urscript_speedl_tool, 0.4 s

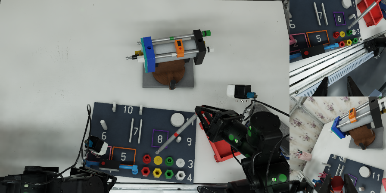R 157 751 238, -61 39 69, 72 63 29, 19. L -89 815 70, 51 82 25, 85 -44 -29, 28. Camera 990, 1 94 34, 100 -1 0

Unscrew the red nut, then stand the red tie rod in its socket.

speedl(in_tool([-0.049, -0.101, -0.023, 0.04, 0.02, -0.26]), a=5) # right
rq_move(255) # right
speedl(in_tool([0.000, 0.000, 0.000, 0.00, 0.00, 0.00]), a=5) # left
rq_move(179) # left
